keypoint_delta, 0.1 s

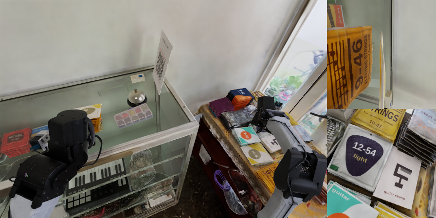R 542 679 522, 60 72 35, 63 -15 -76, 85. L -266 409 340, -34 34 87, -10 -94 33, 3. Camera 862, 0 73 69, 100 0 0

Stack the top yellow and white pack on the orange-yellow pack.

R531520509499506496487517474 L498508502489507493489498496
